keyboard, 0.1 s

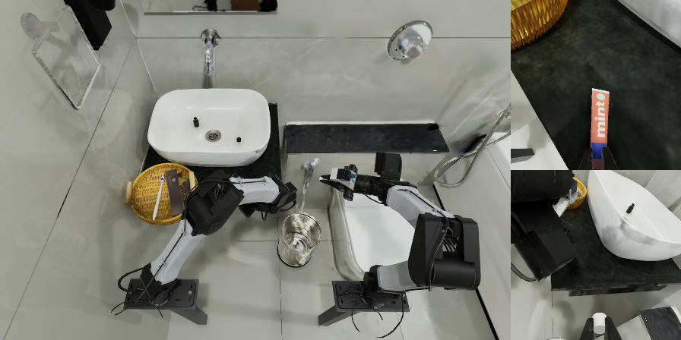R 210 745 462, -87 34 37, 23 -38 89, 10. L -71 890 476, -62 63 47, 61 1 79, 8. Camera 905, -1 83 56, 100 1 0

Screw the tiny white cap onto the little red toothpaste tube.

R> x8 L> x8
